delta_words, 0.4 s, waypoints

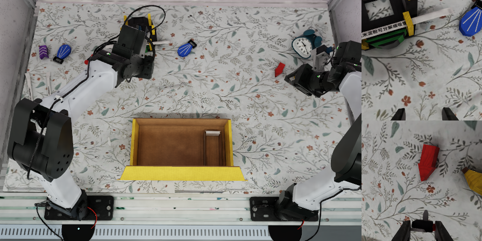R 363 795 399, -37 83 42, 83 50 -26, 29. L -110 777 443, 18 85 50, 97 -7 -24, 36. Camera 867, 1 95 31, 100 -1 0

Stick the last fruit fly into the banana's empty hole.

R right 19 up 10 away 5 tipnear 12 cw 17 tipleft 9 close 2 L right 0
